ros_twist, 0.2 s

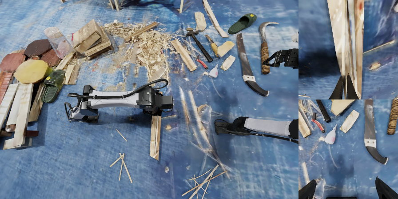R 273 -538 303, 45 1 -89, -2 -100 -2, 92. L 51 5 94, -1 -11 -99, -13 -99 11, 5. Camera -82 -2 722, 32 7 -94, 8 -100 -4

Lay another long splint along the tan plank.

right_twist: {linear: {x: 0.000, y: 0.000, z: 0.000}, angular: {x: 0.00, y: 0.00, z: 0.00}}
right_gripper: {position: 0.092}
left_twist: {linear: {x: 0.009, y: -0.006, z: -0.045}, angular: {x: 0.05, y: 0.00, z: 0.05}}
left_gripper: {position: 0.000}
